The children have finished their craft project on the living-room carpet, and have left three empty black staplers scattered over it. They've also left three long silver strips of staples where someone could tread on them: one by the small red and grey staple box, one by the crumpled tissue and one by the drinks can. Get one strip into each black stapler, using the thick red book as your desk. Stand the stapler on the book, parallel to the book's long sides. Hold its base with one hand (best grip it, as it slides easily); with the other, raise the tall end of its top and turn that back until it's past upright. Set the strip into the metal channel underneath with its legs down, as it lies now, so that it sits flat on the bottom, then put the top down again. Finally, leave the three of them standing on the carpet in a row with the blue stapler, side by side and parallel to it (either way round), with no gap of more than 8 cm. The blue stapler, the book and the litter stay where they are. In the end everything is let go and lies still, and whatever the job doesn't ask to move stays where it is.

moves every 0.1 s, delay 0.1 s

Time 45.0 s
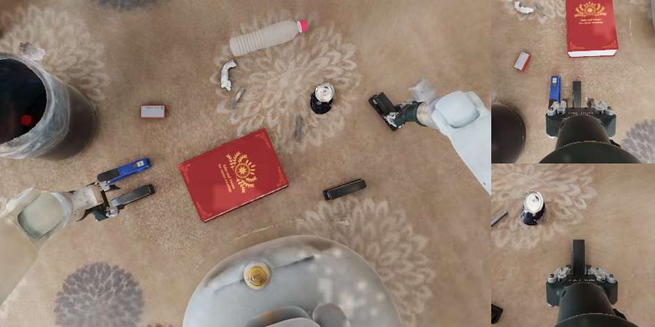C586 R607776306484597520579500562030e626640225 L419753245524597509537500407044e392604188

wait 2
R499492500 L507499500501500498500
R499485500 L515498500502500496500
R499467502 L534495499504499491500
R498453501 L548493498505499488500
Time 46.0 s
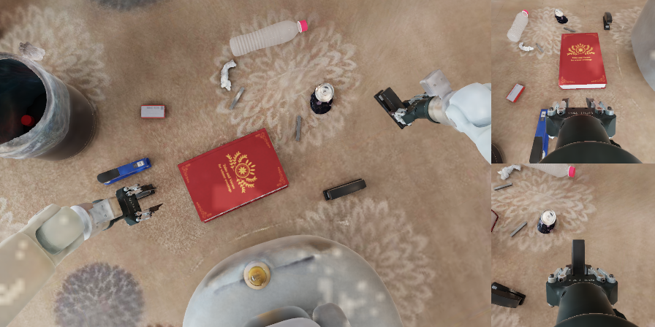C586 R602754303485597520577499564030e638627221 L448748245549585521538500408044e391608183

R429496467500488502490 L550493497505500487500
R430498467500488501490 L542494497504500489500
R429499466500487501490e490508509 L529495500503500493500
R429499467500485501490e487503519 L519498497501500495500
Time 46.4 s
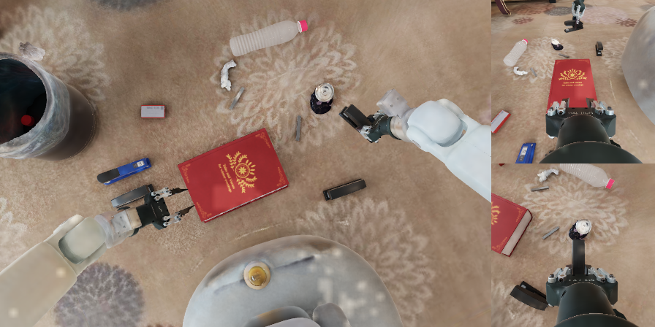C586 R576753291481597517566499575030e637628221 L467745244563573526538500408044e391614180

R431498468500482501490 L510498500
R431497469500480501490 L503501500
R432498468500477500490e473497536
R432498468500475500490
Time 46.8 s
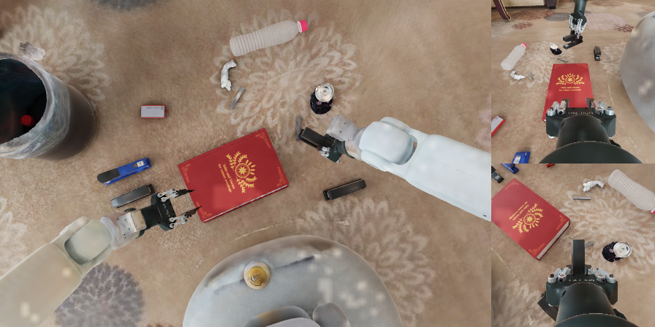C586 R548753278477597511544500590030e630630230 L470744243565571526538499408044e392616180

R433497469500472501490
R434497469500470501490
R435498470500469500490
R436499471500469500490e444498535
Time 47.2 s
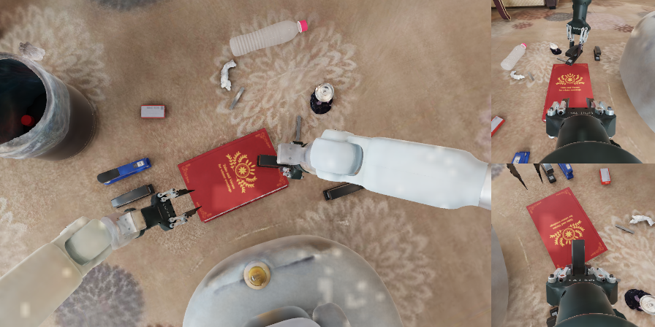C586 R521752265474597500504501600030e614631244 L471744243566571526538499408044e392616180

R445502476501474500490e446496530
R456505482501477500490
R472516488500485500490
R482524495501492500490
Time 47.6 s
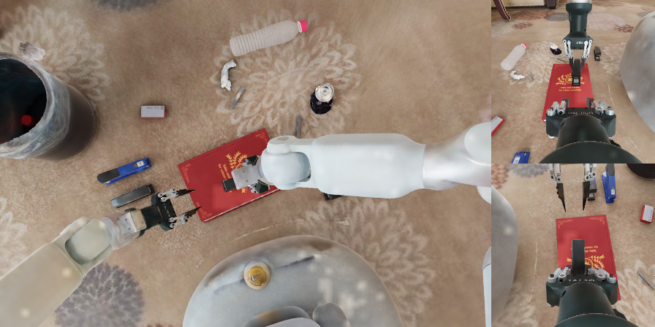C586 R499754255475596491467500595030e594631255 L471744243566571526538499408044e392616180

R495524498501496499490
R499518498
R500511501e490500502
R500508500e491497504
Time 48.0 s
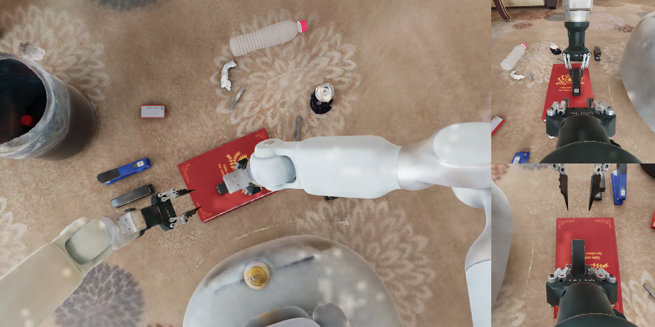C586 R496762254476597490462500593030e587634255 L471744243566571526538499408044e392616180

R499503502
R500501502
hold
hold
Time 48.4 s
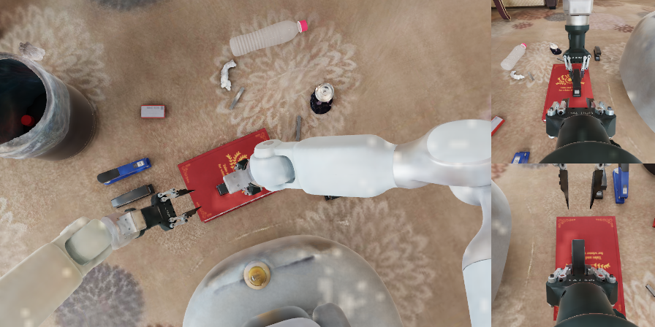C586 R496763254476597490462500592030e585633256 L471744243566571527538499408044e392616181

R500500501500500500517 L504504501
R500500501500500500517 L509508503
R498492501500500500515 L519517507
R497485499500500500505 L524524510
R486483493 L526527510
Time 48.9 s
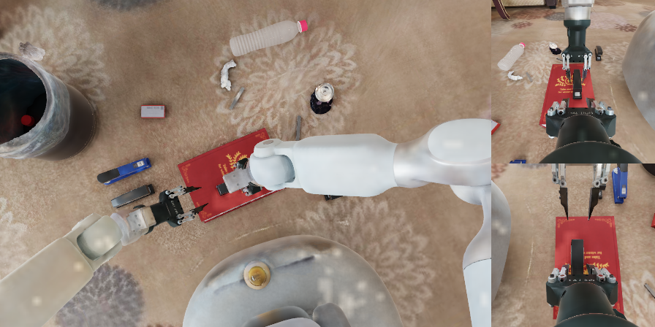C586 R496761254476597491462500592046e585632257 L476749246566570527538499408044e396620184

R476486488e482493507 L522527509
R475490488e479494507 L518524509
R484495493 L515522508e516522505
R494500496 L510516506e512517501
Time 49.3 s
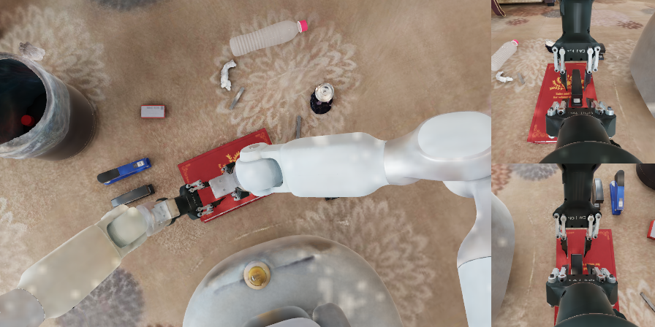C586 R488756251476597490462500592046e580630259 L486759249566570526538499408044e403629190

R497500498 L506512503
R500501500500500500478e495495503 L502506502500500501460
R500500499500500500478e495495503 L500502501500500501460
R500500501500499499484 L499500500500500500467
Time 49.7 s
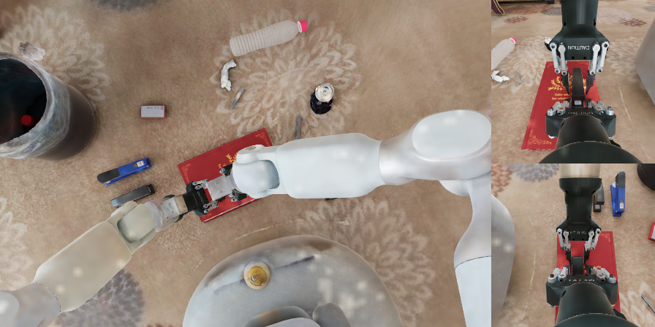C586 R487757250476597490462500592034e579630259 L489763251565571527538499408032e407634191

R500500500500500500495 L500500499500500500469
L500500499500500500469
L500500499500500500469
R500500500500500500506
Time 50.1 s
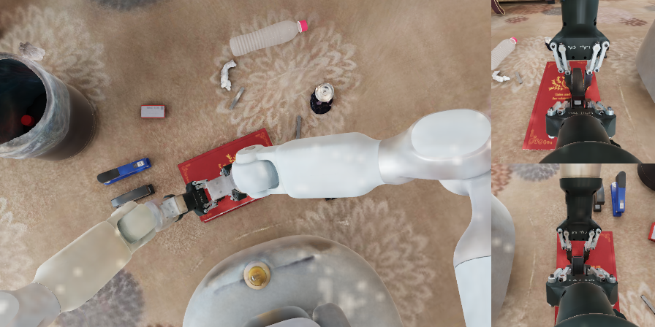C586 R487757250476597490462500592028e578629260 L489763251565571527539500408031e407634191

hold
hold
hold
R502493501499500501500
R504487502498500503500
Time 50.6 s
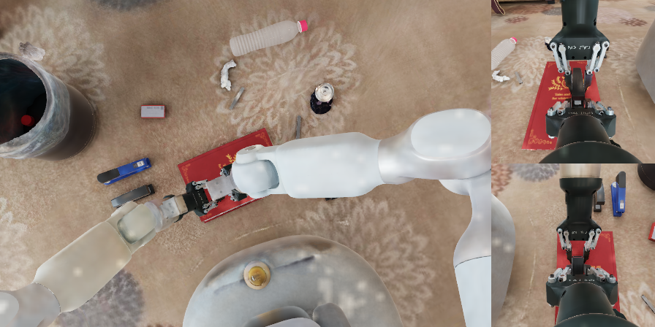C586 R487756250476596490462500592028e579628260 L489763251565571527539500408031e407634191

R511477505497500507500
R516470507497500509500
R524472511496500508500e540473502
R528476512496500508500e540475499
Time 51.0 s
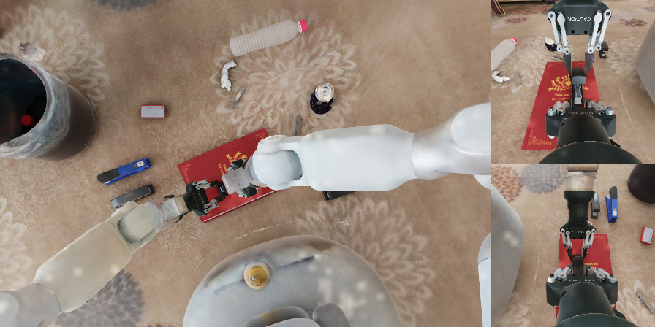C586 R491747252465593485461500592028e591623260 L489763251566571527539499408031e407634191

R533483515497501508500
R536489516497501508500
R538497517496500508500
R540504517496501508500
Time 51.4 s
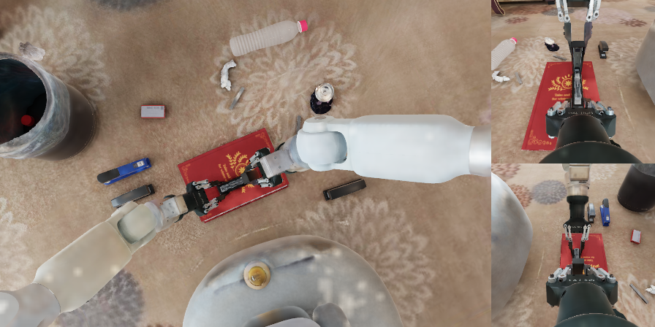C586 R503739257453586480461500592028e606615258 L489763251566571527539499408031e407634191

R538512517497501507500
R537517516497501505500
R528517512498501503500e510510490
R521515508499501501500e507510491
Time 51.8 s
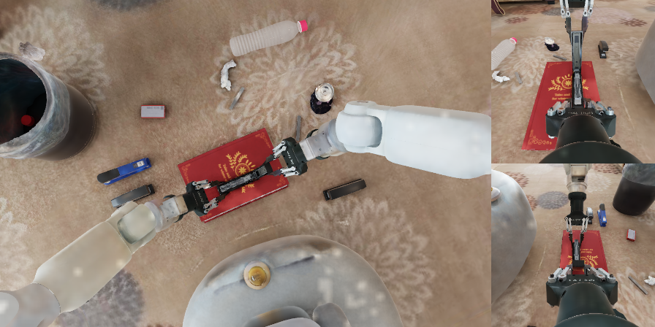C586 R515741262443578476461499592028e614615254 L489763251565571527539500408031e407634191

R509508503
R504504501
R501501499
hold
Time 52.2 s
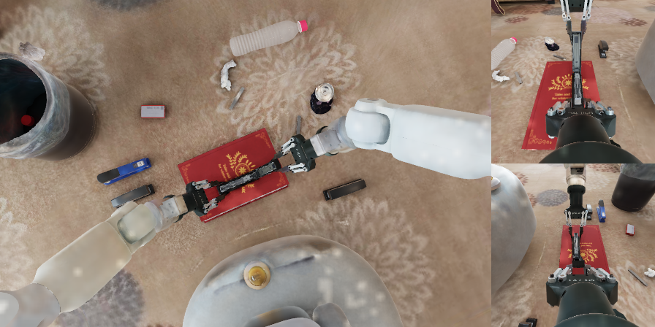C586 R519744264442578476462500592028e615617252 L489763251565571527539500408031e407634191

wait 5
R501501499500500500519
R501501499500500500519
R500500500500500500514
hold
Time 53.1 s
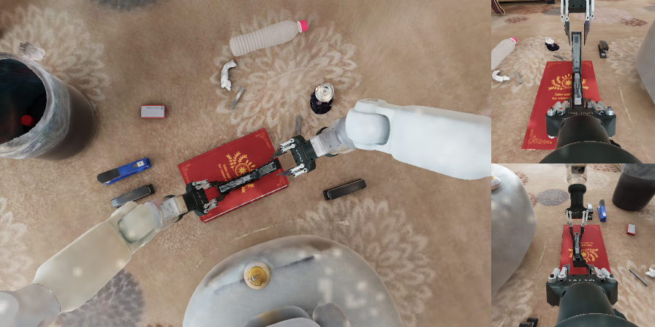C586 R519744263442578476461500592044e616618252 L489763251565571527539500408031e407634191

hold
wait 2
R504493502
R509486504
R519476509
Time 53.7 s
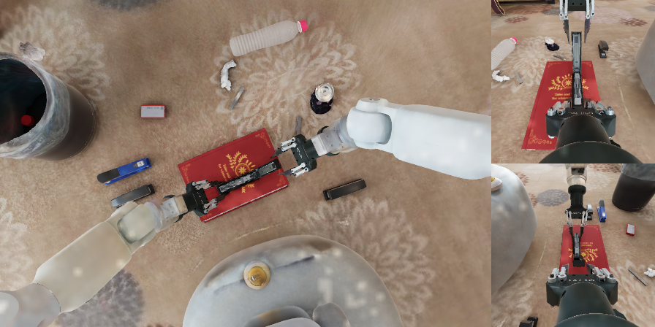C586 R520743264442578476461500592046e617616251 L489763251565571527539500408031e407634191

R524469511500498499500
R523481518502491496500
R518496521504484494500
R515516529507476491494
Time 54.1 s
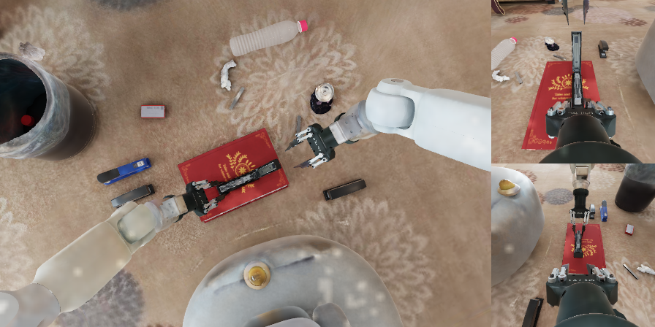C586 R529734268448580472453500588046e619610251 L489763251565571527539500408031e407634191

R516529536510470488494
R514534540513467488491e448518521
R517536541515466488494e451519514
R515535537515469491492
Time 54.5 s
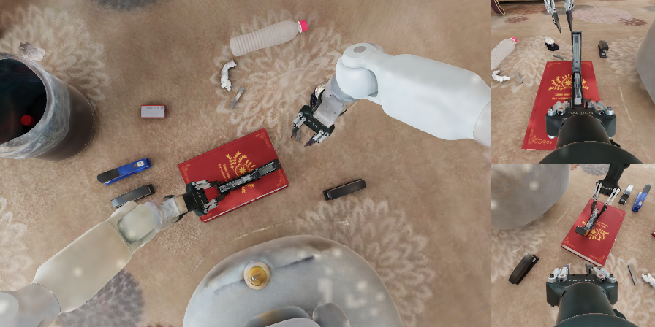C586 R536746282477592468418499557038e602614260 L489763251565571527539500408031e407634191

R514532534514470494495
R514527527512475495495
R510522521510480497500
R506515513506487499500
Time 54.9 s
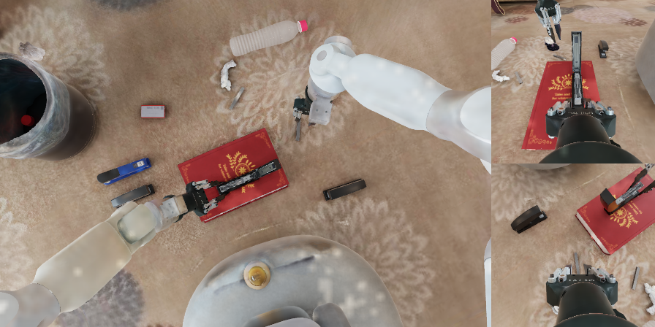C586 R541758295496598482402500519031e588618263 L489763251565571527539500408031e407634191

R505510508504492499500
R503505504502496499500
hold
hold
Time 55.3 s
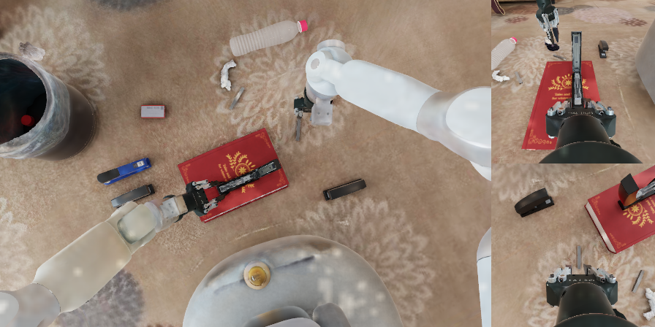C586 R543761298499599486400500508030e585620263 L489763251565571527539500408031e407634191

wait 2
R498506498
R497512496
R495521493
R495528493
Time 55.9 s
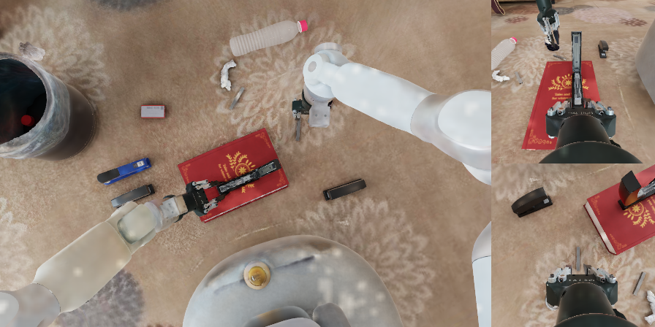C586 R542765297499599486400500508030e583622262 L489763251565571527539500408031e407634191

R497527494500501500500
R501524497
R503517500501501500491
R502512500500500500492
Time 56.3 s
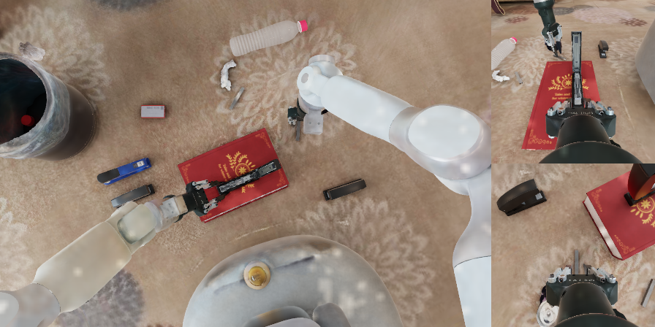C586 R540775294498599486400500509029e578630259 L489763251565571527539500408031e407634191

R501507501500500500492
R501506501
R501503501
hold
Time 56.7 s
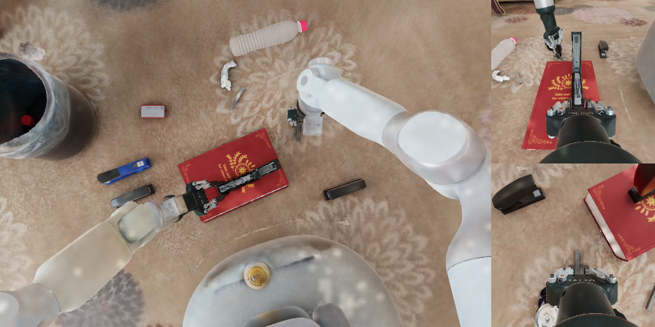C586 R541777294498599486400500509020e576632258 L489763251565571527539500408031e407634191

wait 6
R501500500
R501499500
R501499500500500499481
R501499500500500499481
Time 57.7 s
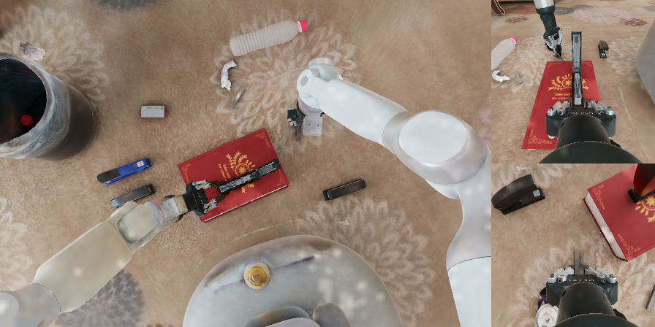C586 R541777294499599486400500509015e576632258 L489763251565571527539500408031e407634191

R499499501500500500490
R499499501500500500493
R499499501501500500493
R499499501501500500493
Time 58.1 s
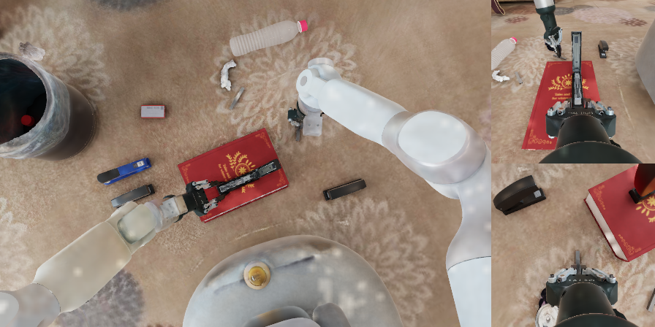C586 R541777294499599486400500509009e576632258 L489763251565571527539500408031e407634191

hold
hold
hold
hold
hold
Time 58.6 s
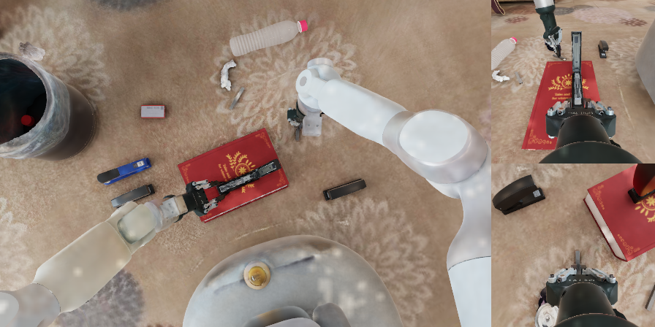C586 R541777294499599486400500509009e576632259 L489763251565571527539500408031e407634191

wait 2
R500493500
R500485500
R498468500
R495454498499501501492
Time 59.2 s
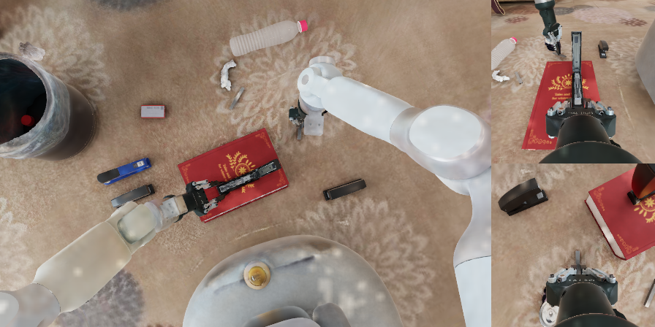C586 R542773295500599487400501509009e579628260 L489763251565571527539500408031e407634191

R478451491498508502492
R463454483498514502492
R445468471497521503492
R436479468497527503492
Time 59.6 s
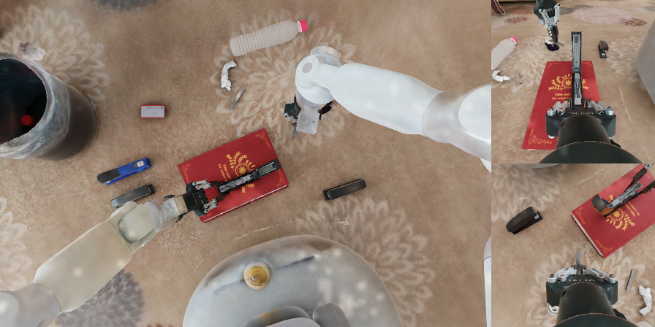C586 R533755291497599486404501526009e588617264 L489763251565571527539500408031e407634191

R432486464496529503492
R432487464496529503492e492522493
R435488466497528503492e492526491
R435488465496528504492
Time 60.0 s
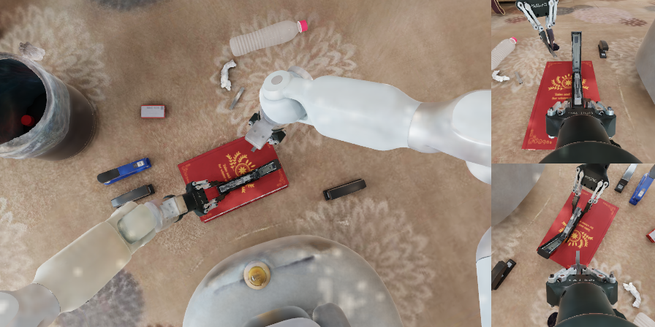C586 R508749280488598486424500565009e585621262 L489763251565571527539500408031e407634191

R450490464497524504492
R465492463498521503492
R492497457498516502492
R508499453499511503492
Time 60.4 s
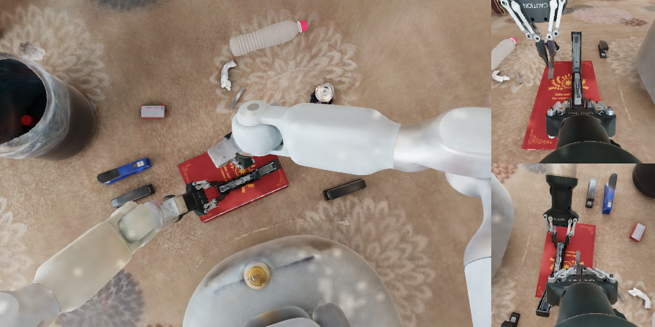C586 R491745266480597489451500587009e585630258 L489763251565571527539500408031e407634191

R514511464499507502492
R508519474498504501492
R504518490
R503516498
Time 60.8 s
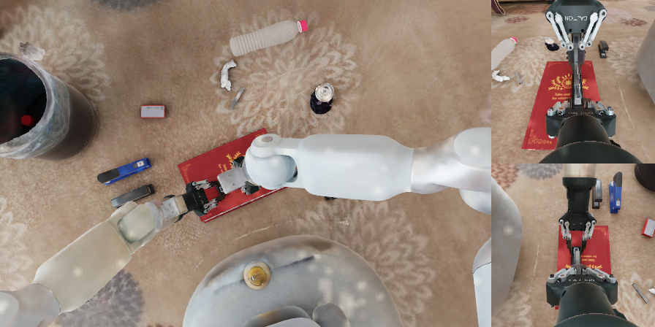C586 R495750254477597490460500592009e592635253 L489763251565571527539500408031e407634191

R500509502
R500504500
hold
hold
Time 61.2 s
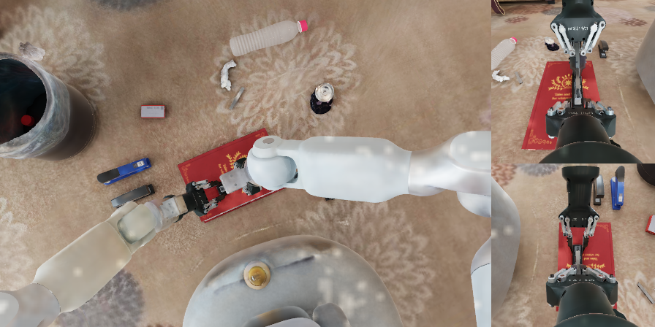C586 R496753254477597490461501592009e592637252 L489763251565571527539500408031e407634191

R498502500
R497503499
R498503499500499500492
R498503499
R499503500
R499503500e496495504
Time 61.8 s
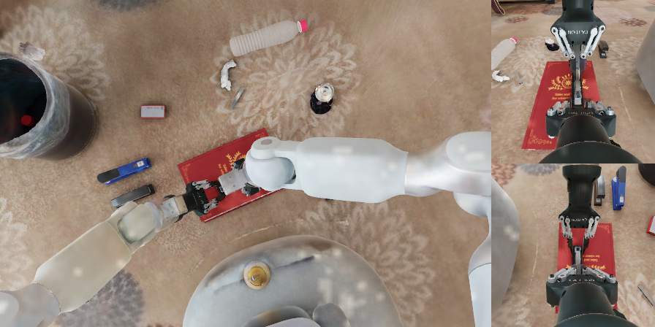C586 R495754253477597490460500592009e591637252 L489763251565571527539500408031e407634191

R500504500e496494505
R500503502
R500501501
hold
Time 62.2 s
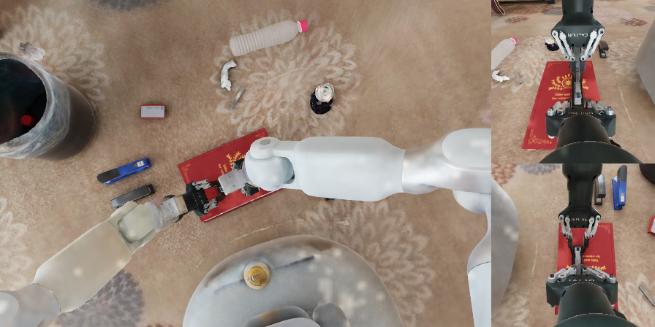C586 R495755253477597489460501591009e590636253 L489763251565571527539500408031e407634191

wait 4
R500500500500500501514
R500500500500500501508
R501500500500500500506
hold
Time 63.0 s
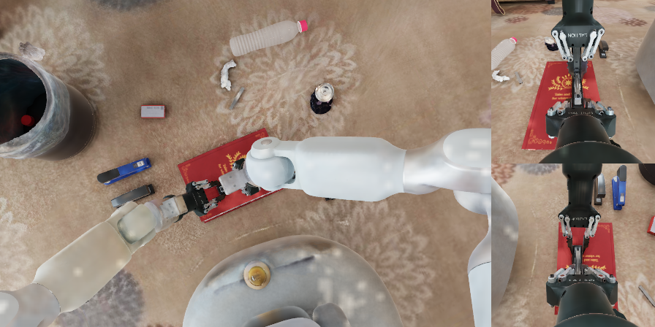C586 R495755253477597490460500592017e590636253 L489763251565571527539500408031e407634191

hold
hold
R500493500
R500487500
R503473502499500502500
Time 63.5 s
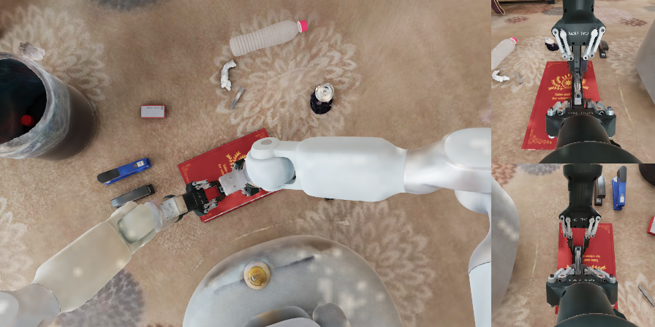C586 R495754253477597490460500591017e591635253 L489763251565571527539500408031e407634191

R505463504498500503500
R512450509498501505500
R516442509498501507500
R533454516498500507500
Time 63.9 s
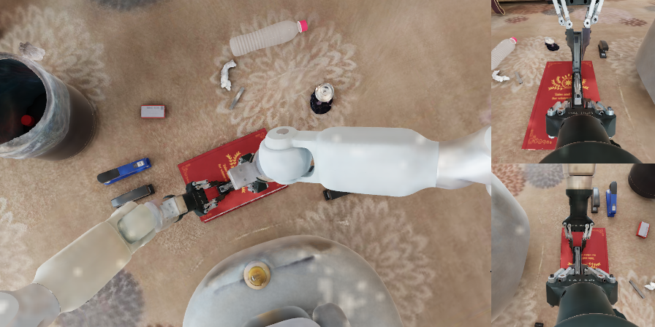C586 R499738255472595487460501592017e601627254 L489763251565571527539500408031e407634191

R545469520498500507500e550465488
R553490524498501505494
R552502523498500504494
R540518517499501502495
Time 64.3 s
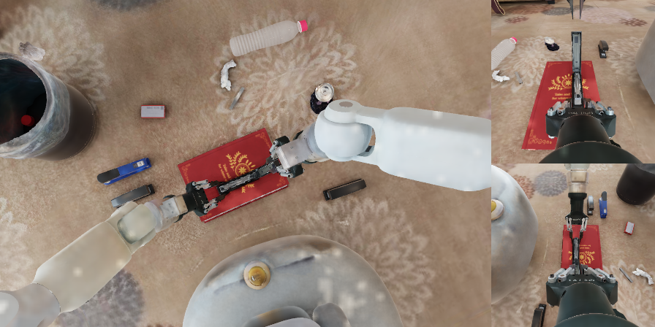C586 R516727262462591484460500591014e619615250 L489763251565571527539500408031e407634191

R528528513
R514525504
R509518505
R503509503
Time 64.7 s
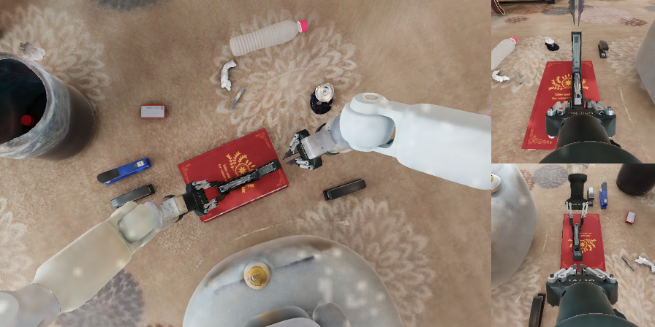C586 R525735266461591483461500592010e623615247 L489763251565571527539500408031e407634191

R503504501
hold
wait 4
R493503497
R485505494
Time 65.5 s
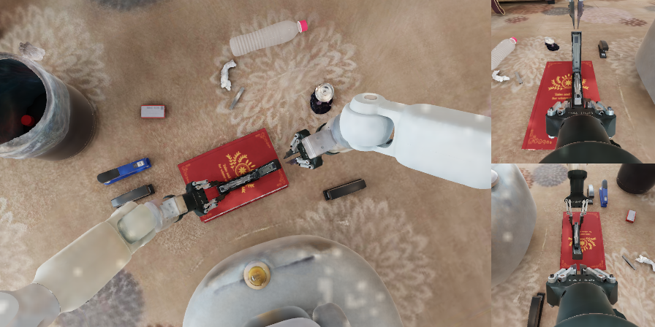C586 R526737267461591484461500592010e622616247 L489763251565571527539500408031e407634191

R470500486500499499500
R460494482501500497500
R448492476501499497500
R446493476502499496500
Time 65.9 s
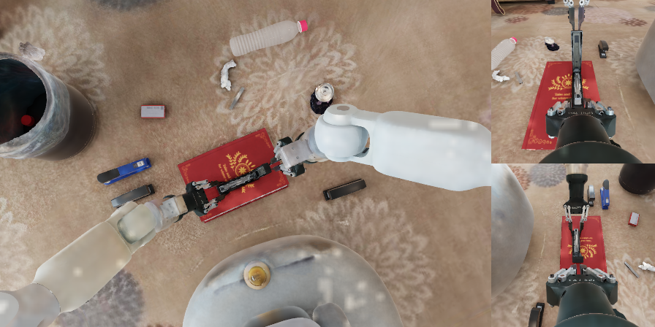C586 R514737262465593485461500592010e614621251 L489763251565571527539500408031e407634191

R448506477502499496500
R450517478502499496500
R464528483502500495500
R473531487502500495500
